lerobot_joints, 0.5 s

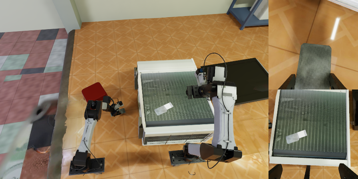R joints -12 76 99 -83 -7 -12, 274 -349 653, 51 1 -86, 2 -100 0, 92. L joints -10 176 112 -10 33 53, 481 133 72, 13 -58 -80, -94 -34 9, 56. Camera -130 10 1319, 56 -3 -83, -8 -100 -2
{"right_j1.pos": -12.2, "right_j2.pos": 75.7, "right_j3.pos": 99.0, "right_j4.pos": -83.3, "right_j5.pos": -6.6, "right_j6.pos": -11.6, "right_grip.pos": 100, "left_j1.pos": -9.8, "left_j2.pos": 175.8, "left_j3.pos": 112.1, "left_j4.pos": -10.2, "left_j5.pos": 33.3, "left_j6.pos": 53.5, "left_grip.pos": 61}

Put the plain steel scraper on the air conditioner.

{"right_j1.pos": -12.2, "right_j2.pos": 75.7, "right_j3.pos": 99.0, "right_j4.pos": -83.3, "right_j5.pos": -6.6, "right_j6.pos": -11.6, "right_grip.pos": 100, "left_j1.pos": -11.1, "left_j2.pos": 159.6, "left_j3.pos": 104.0, "left_j4.pos": -15.8, "left_j5.pos": 38.5, "left_j6.pos": 49.8, "left_grip.pos": 54}
